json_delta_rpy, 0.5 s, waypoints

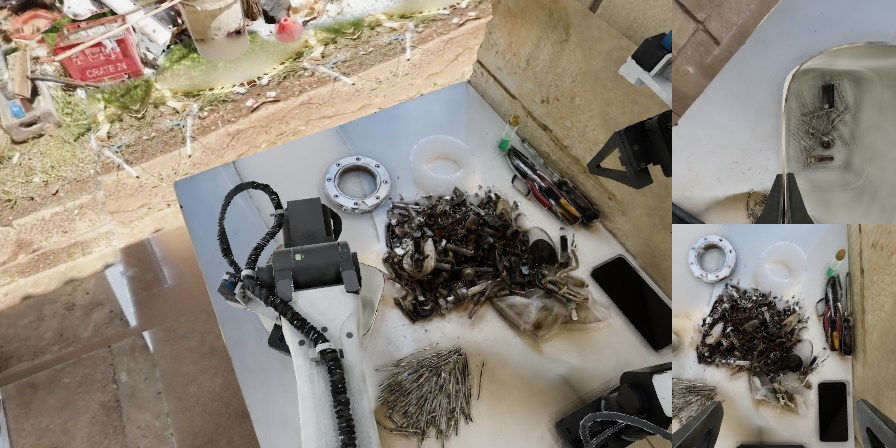R 277 -277 314, 48 1 -88, 0 -100 -1, 94. L 296 173 138, 16 12 -98, 72 -70 3, 2. Camera 121 199 713, 46 -21 -86, -42 -91 0

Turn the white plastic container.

{"left": {"position": {"x": 5.6, "y": 2.9, "z": 29.3}, "rotation": {"roll": 1.5, "pitch": 1.4, "yaw": -9.4}, "grip": 0.00}}
